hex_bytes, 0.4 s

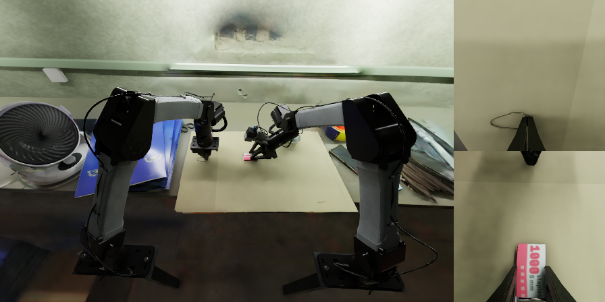R 105 550 468, -70 71 -3, -2 2 100, 31. L -83 558 462, 0 100 -1, 100 0 -6, 4. Camera 582, 0 75 67, 100 0 0

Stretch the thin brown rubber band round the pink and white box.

9087DC71F81B8187F7C3C7E57FF6B57E97F481AFFF
